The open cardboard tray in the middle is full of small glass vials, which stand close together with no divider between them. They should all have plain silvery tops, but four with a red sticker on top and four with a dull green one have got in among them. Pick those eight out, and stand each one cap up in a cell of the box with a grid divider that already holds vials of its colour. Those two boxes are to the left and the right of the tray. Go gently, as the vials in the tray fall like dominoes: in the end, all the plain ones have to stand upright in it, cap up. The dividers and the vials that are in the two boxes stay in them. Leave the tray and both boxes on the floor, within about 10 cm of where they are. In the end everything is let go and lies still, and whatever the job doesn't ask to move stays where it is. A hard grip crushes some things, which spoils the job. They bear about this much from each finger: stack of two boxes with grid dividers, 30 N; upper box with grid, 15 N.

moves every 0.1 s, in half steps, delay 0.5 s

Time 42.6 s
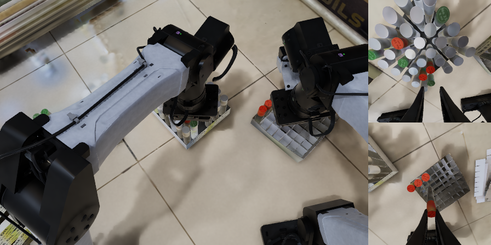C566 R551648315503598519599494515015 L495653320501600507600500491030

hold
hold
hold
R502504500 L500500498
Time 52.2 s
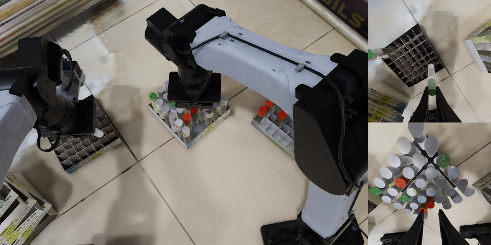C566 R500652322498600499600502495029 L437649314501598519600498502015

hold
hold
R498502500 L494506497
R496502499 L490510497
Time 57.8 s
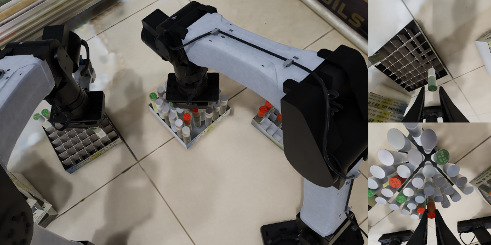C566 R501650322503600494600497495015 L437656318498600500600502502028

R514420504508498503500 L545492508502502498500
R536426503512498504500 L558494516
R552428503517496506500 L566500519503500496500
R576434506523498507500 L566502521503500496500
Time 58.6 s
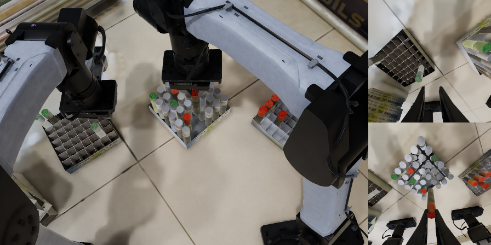C566 R503633321503600495600497496015 L449650321498600501600502497028

R581476527532492504500 L546500520504498497500
R563470530532492504500 L536500517
R558468532534490504500 L536500515504500497500
R564472533532490502500 L540500517
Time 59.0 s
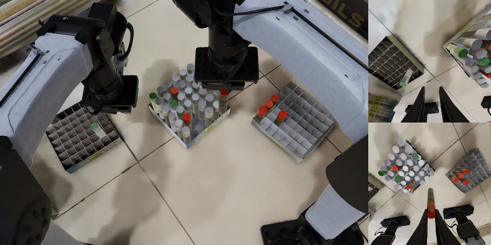C566 R517628319502600499600498497015 L457650323498600502600502496028

R579478531532490500500 L548500518504500497500
R563472530530492500500 L540500515
R560476532530490500500 L540502515503500496500
R564484535530490500500 L546500518504500497500
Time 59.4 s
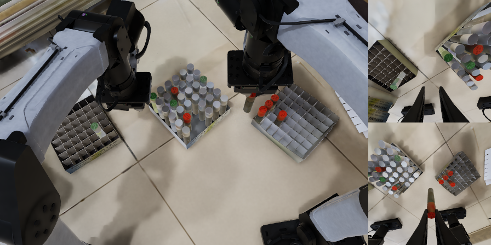C566 R530629318502600504600498498015 L463650325498600503600502496028

R562488532528492500500 L544500518
R558496534528492500500 L550502517503502496500
R552502537528488502500 L548502518
R539518538526490501500 L544502516
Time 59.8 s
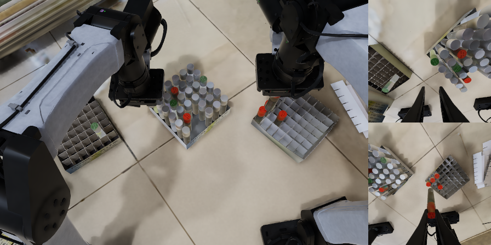C566 R542630318502600509600498500015 L470650327499600504600501494028

R529520540526492501500 L537504511500500498500
R511504542526492501500 L522504503
R502498545528494504500 L512508502
R500494544528496504500 L508512501
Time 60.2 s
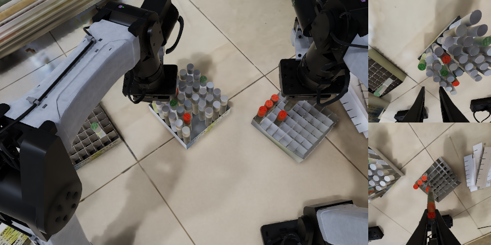C566 R553635317503599512600497501015 L477650331500600506600500493028

R499498540524498503500 L508514501496500499500
R497488540524500501500 L508512501
R498484542524500501500 L508514501
R499486540522500501500 L506512501498500500500
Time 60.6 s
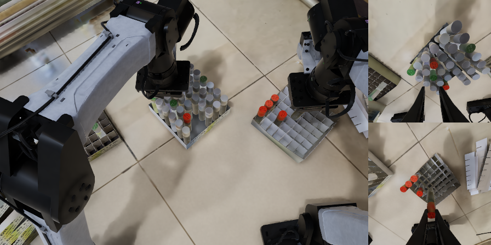C566 R557642317503599512600497504015 L482650332501600506600500492028

R499488536522502501500 L506512499
R499488536520502501500 L504514499496500499500
R499484536520502501500 L504514501
R499482538522502503500 L504516501
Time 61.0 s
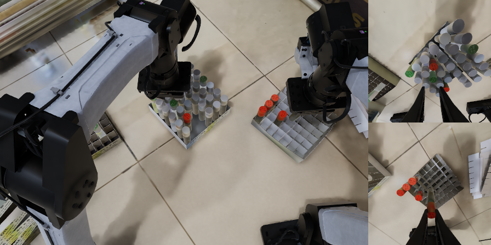C566 R557646317502599513600497505015 L482652332500600505600501492028

R499486538522502503500 L504514501496500499500
R499484538520502503500 L504510501
R499484538520500501500 L504508501
R499484540518500500500 L504504501
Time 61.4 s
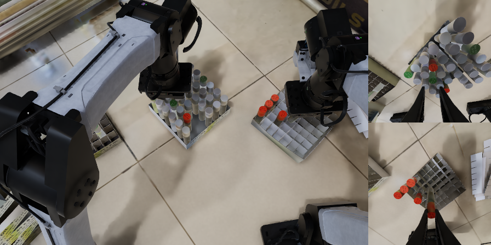C566 R557649317502599513600497505015 L482653332499600504600501492028

R499484538518500500500 L504502501
R499484538518502502500 L504502501
R499484538518502502500 L504502501
R499484538518500500500
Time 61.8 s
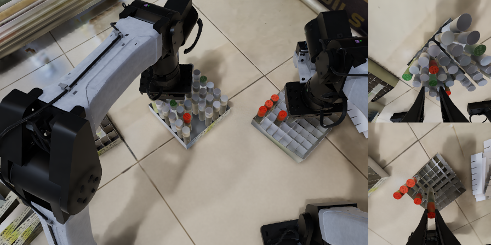C566 R557649317502599514600497505015 L482655332499600502600502492028

R499484538518500500500
R499484536518500502500
R498486532516500502500
R499488520510500501500
R500492500
R499496490
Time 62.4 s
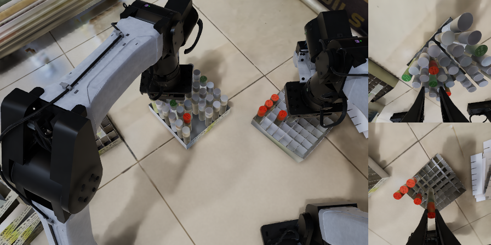C566 R557649318502599516600497505015 L482655332499600502600501492028

R499496490
R499496490
R501496492
R501496494
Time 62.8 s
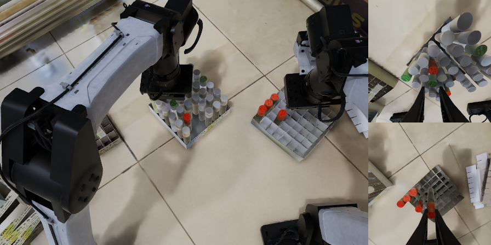C566 R557648323501597524600497505015 L482655332499600502600501492028

R501498496
hold
hold
hold
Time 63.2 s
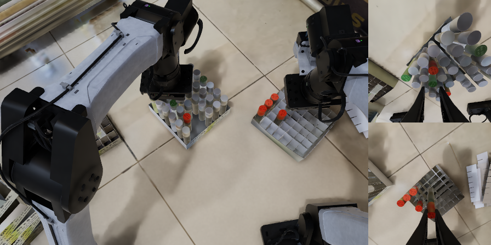C566 R557648323501597523600498505015 L483655332499600502600501492028

hold
R501494506 L502502498
R503488510 L504504499
R502490512 L502504498
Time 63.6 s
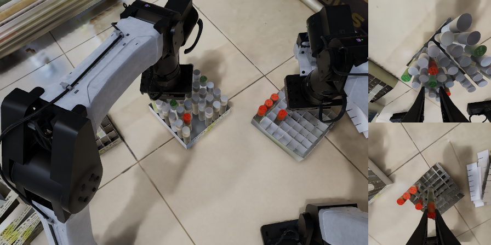C566 R557648322501598522600498505015 L483655332499600502600501492028

R501496508 L503506496498502502500
R500510500 L499508496
R501516496 L499510496
R501518496 L498508498
R501522494 L498508498
R501524494 L499508496496500501500
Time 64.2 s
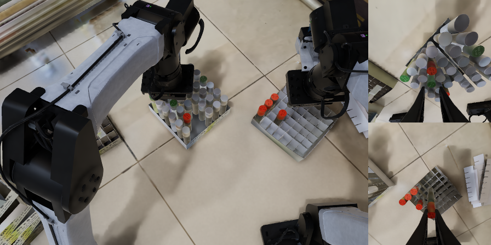C566 R557645324501597524600498505015 L483655332499600503600501492028

R501528494 L497510496
R501528492 L497510496
R499526490 L497508494496500503500
R500524488 L497510496
R500522486 L497512494
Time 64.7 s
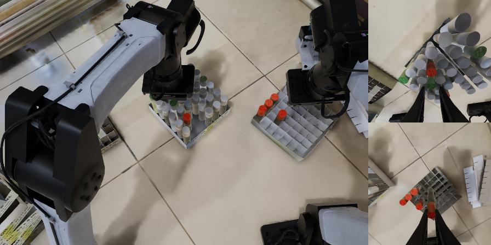C566 R557645324501597524600498505015 L483656332499600502600501492028

R500518486 L497512494
R498514488 L497510494496500503500
R497516492 L495512493494500503500
R499522496 L495514493494500503500
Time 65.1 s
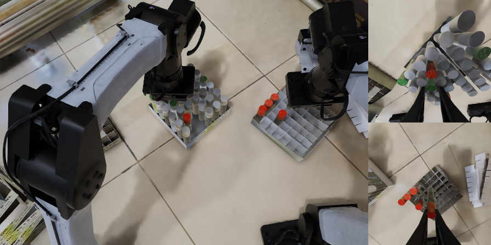C566 R557647323501597523600498505015 L483657332498600501600502492028

R500526500 L495508493
R501528504496502499500 L495502493
R499530508492502499500 L495500493498500502495
R499532510486500500500 L495500493498500502495
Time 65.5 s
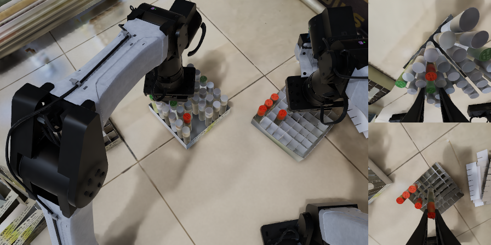C566 R557648321501597523600498505015 L484659332498600500600502492028

R500530512480500499500 L495500493498500502490
R500522514480500499500 L497500494498500502490
R500520512478500501500 L497500494498500502490
R501520506476500501500 L497500494498500500493
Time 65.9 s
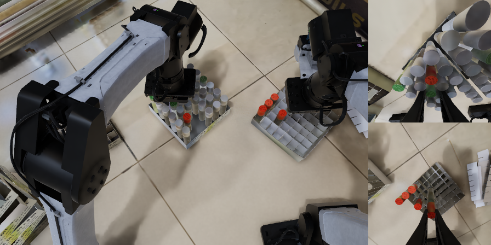C566 R557650321501598522600498505015 L484660332498600499600502492027

R502518502480500501500 L497500496498500500494
R502518500482500500500 L499500496500500500495
R502518500482500500500 L499500496500500500495
R500518500484500500500 L498500498500500500505
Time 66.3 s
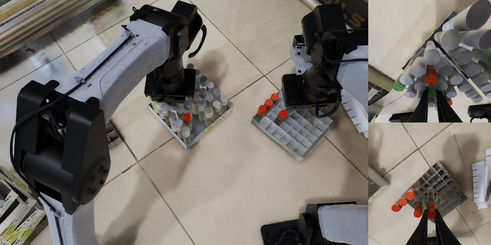C566 R557653324501599513600498505015 L483660332497600499600503492016

R500518500486500500500
R500514498490500499500
R501512496492500499500
R501512494494500499500
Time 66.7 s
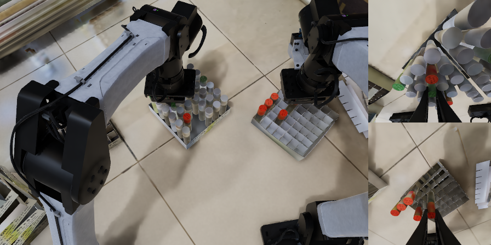C566 R557654326501600505600499505015 L483660331497600498600503492015

R501512494
R501512494
R501512494
R501512494
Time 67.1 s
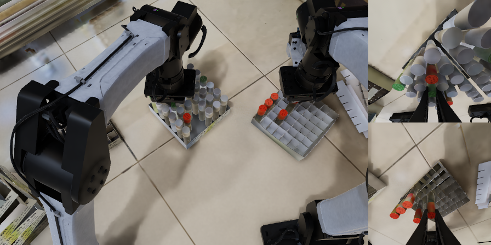C566 R557654327501600501600499505015 L483660331497600498600503492015

R501508494
R501506496
R501504496
R501504496
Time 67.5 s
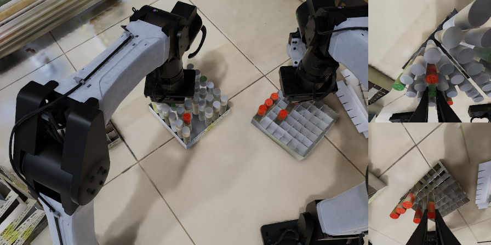C566 R557655326501600501600499505015 L483660331497600498600503492015

R501502496
R501502496
hold
hold
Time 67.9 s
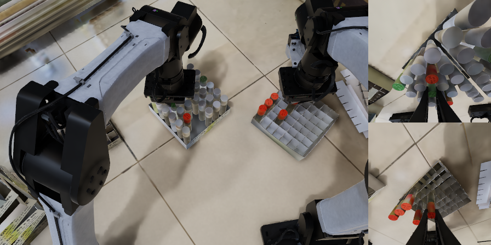C566 R557656326501600500600499505015 L483660331497600498600503492015

hold
R500502498500500500515 L500496498
R500502500500500500515 L500492498
R500500500500500500509 L500484498
L498474500
R500492500 L498460500
R500486500 L503444506
R500472502 L506430513506502497500
R499458504 L506426513506500497500
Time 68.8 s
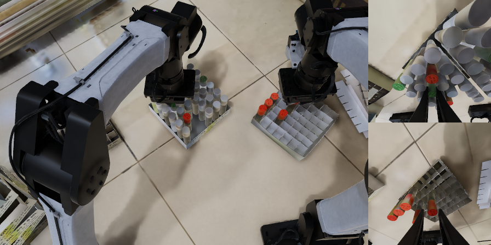C566 R557656326501600499600499505029 L483660331497600498600503492015

R495446505 L505422511506500497500
R489444505 L505420509
R476456497 L503420506
R465466493502502502500 L501422504
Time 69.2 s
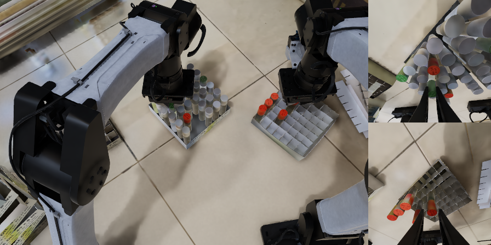C566 R557656325501600498600499505029 L483655330496600495600504492015

R445476491504504503500 L492428499506500499500
R434476493506508503500 L485436494508500497500
R420478495508510503500 L467446492508498497500
R412478494509512505500 L454440496515496496500
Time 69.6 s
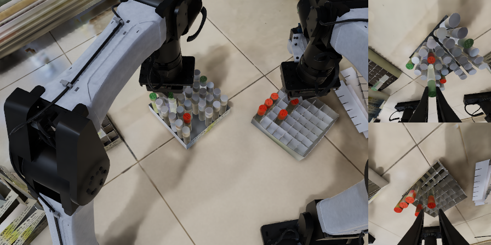C566 R557650326501600498600499505029 L483644331497600498600503492015

R434478497509512505500 L458446500515498496500
R433478501509512505500 L445460501515498496500
R427478502509514507500 L434472499515498496500
R431478505509510505500 L441482504514498498500
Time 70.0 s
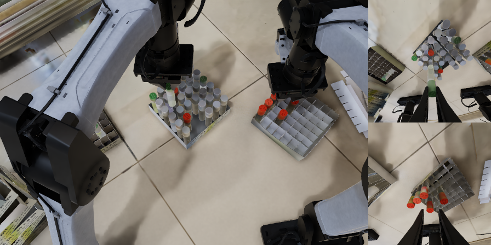C566 R547650325501600497600499507029 L482636329498600498600502492015

R433482505509512505500 L436480512521498495500
R437488506507512505500 L435482516525498493500
R431490505505512505500 L424488510527498495500
R425490506505510505500 L417486515529496496500
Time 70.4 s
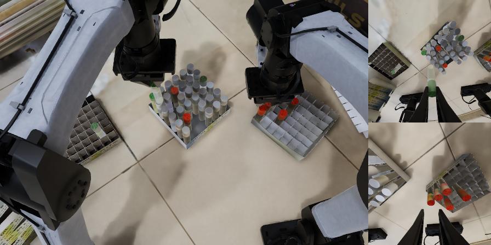C566 R536649322500600498600500505029 L473630326499600501600501496015

R422490508507512505500 L419488519529498496500
R425490506507512507500 L422490522529500496500
R419490503507512507500 L420498524527502495500
R413490503507512507500 L422504524525502495500
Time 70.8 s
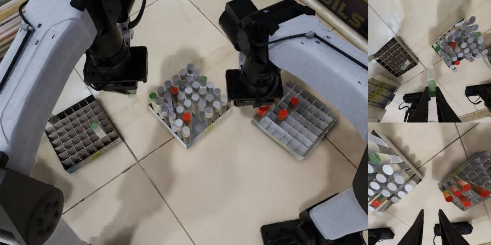C566 R526648321499600499600501503029 L460630323500600505600500502015

R427490504507510507500 L444502527523504497500
R431490505507512505500 L452510528523504497500
R433490505505512505500 L456520528523506497500
R431490505505510505500 L462532525521506497500
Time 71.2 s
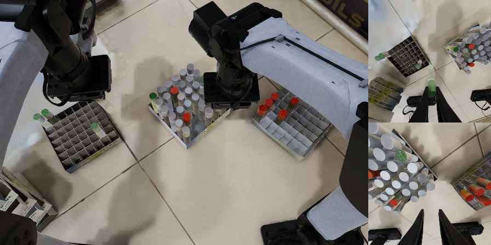C566 R515649320498600500600502501029 L445631321500599512600499508015

R439492504506508503500 L468536530520504499500
R463492505504508503500 L485518536520506501500
R475496507504508501500 L493514539522506501500
R483500506502506500500 L495510540520504501500
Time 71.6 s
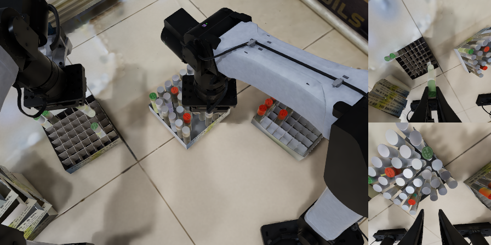C566 R504649319496600502600504499029 L436636320502599514599497510015

R483504506 L496516534518504500500
R485500506 L496504534516504500500
R485500506502502498500 L494502533516502500500
R485500506 L494502533516502500500
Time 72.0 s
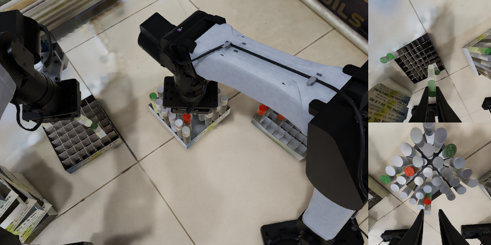C566 R498649319495600502600505497029 L432643319503599515599496510015

R487502506 L494506529514502502500
R489504505502502498500 L494506529514502502500
R491500505 L494502529514502502500
R491504505 L494502529514502502500
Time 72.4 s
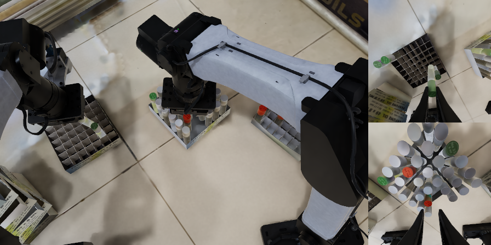C566 R498650318496600501600504496029 L433647319503599516599495509015

R491506505500502498500 L496502530514502502500
R491504505 L494498529512502502500
R491502505 L494494527512502502500
R489496507 L494492527512502502500
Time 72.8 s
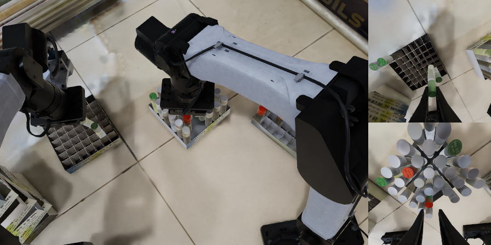C566 R497652318497600500600503496029 L432650319503599517599495509015

R489492507 L496492528512502502500
R489492509 L495492526512502502500
R489492509 L495492526512502502500
R491494507 L497492522510502501500
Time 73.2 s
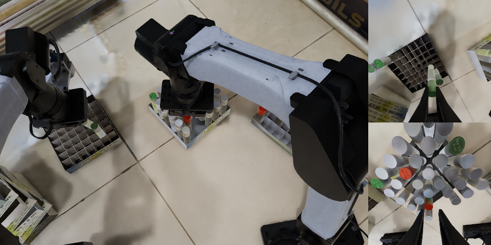C566 R497653318499600499600501496029 L432651319503598517599495509015

R496498501 L498492516506502501500
L499494510
L499496508
L499496506
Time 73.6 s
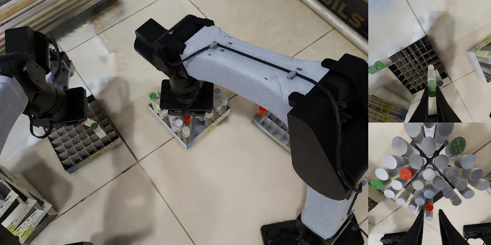C566 R496652319498600499600502495029 L432651321503598519600495509015

L499496506
L499496506
L499496504
hold
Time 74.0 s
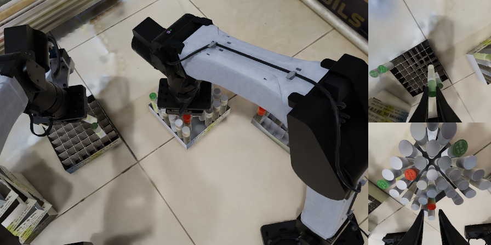C566 R496652319498600500600502495029 L432651322503598521600496508015

hold
L500504498
L500502498
hold
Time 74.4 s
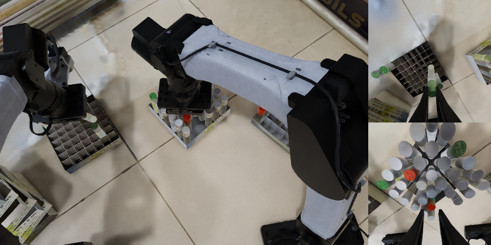C566 R496652319498600500600502495029 L432650323503597523600496508015

hold
hold
R498502498 L500504500
R499502496 L498506500
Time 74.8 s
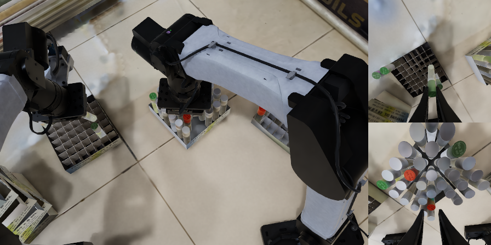C566 R496652319498600500600502495029 L432650323503597522600496508015

R499504496498498498500 L498508498
R501506496 L498512498
R500508498 L501514494
R500506500 L501514492
R500506500 L500516486
R500506500498500498500 L499518480
R502508498 L499516478
R502510498 L501512480
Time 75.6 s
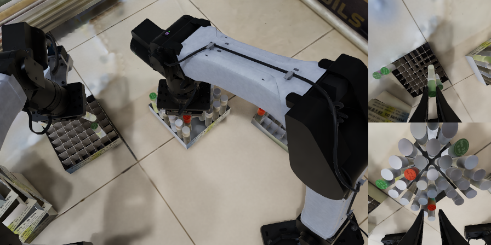C566 R496653319499600500600501495029 L432650324503597523600496508015

R500506500 L502508486
R500508498498500498500 L502510488
R502510498 L505512493
R502512498497500496500 L508516497500502500500
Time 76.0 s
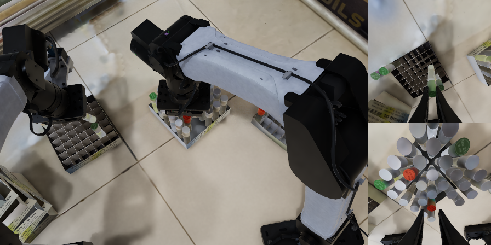C566 R496654319499600499600501495029 L431652322503598521600495508015

R502512498 L510516499494502501500
R502510498 L510520501490502503500
R500508500 L508524503481500504500
R500508500498500498500 L505518507479500505500
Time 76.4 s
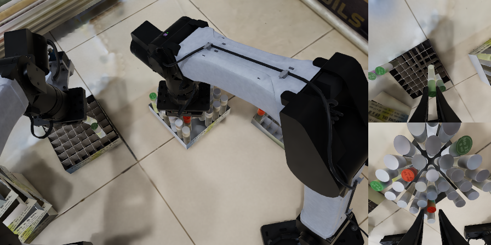C566 R496654319500600499600500495029 L431653322503598521600495508015

R502508498 L501514506477498507500
R502508498 L502516502475498507500
L501512496481496508500
R500500498500500500495 L501510496483496506500
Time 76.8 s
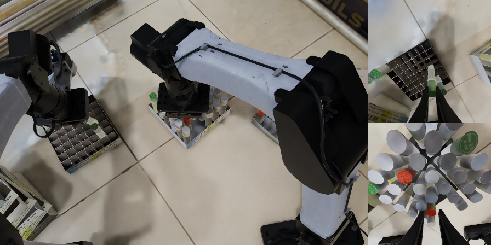C566 R496656319501600498600499495029 L432656323503598518600496507015

R500500498500500500495 L501508496483496506500
R502500498500500500490 L500508498485498506500
R502500498500500500490 L501512496487498506500
R502500498500500500490 L501508492491498505500
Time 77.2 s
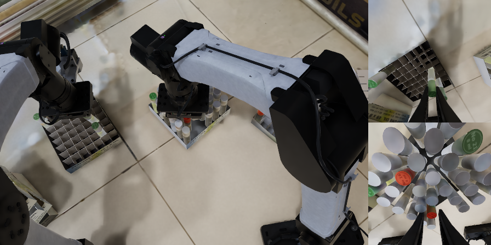C566 R496657319502600497600498495029 L432658326502600508600498507015

R502500498500500500493 L501504490493498505500
R502500498500500500495 L501502490496498503500
R502500498500500500495 L501502490496498503500
R502500498500500500495 L501504490496498503500
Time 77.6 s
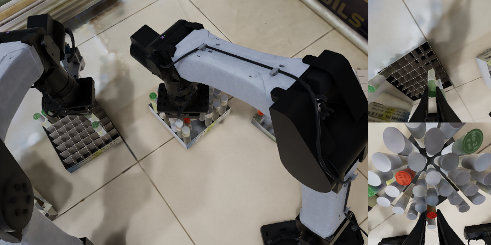C566 R496657319502600497600498496017 L432659327501600503600499507015

R502500498500500500505 L501502490496498503500
L501502490496498503500
L501502492
L499502494
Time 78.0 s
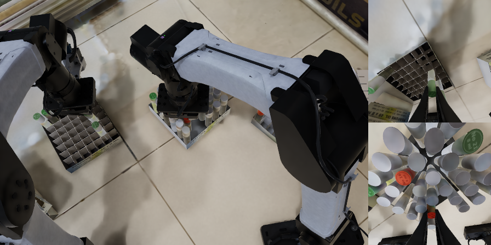C566 R496657319502600497600498496015 L432659327501600502600499507015

L499502494
L499502496
hold
hold
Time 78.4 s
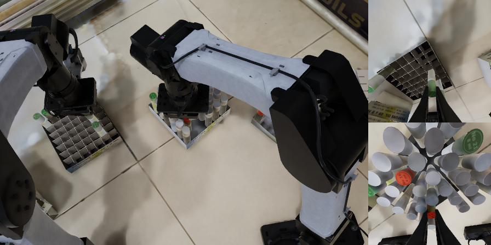C566 R496657319502600497600498496015 L432659326499600501600501508015

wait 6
R500496500 L500502498498500500514
R500494500 L500502498498500500514
R500484500 L500502498500500500509
R500474500
R500460500 L502494502
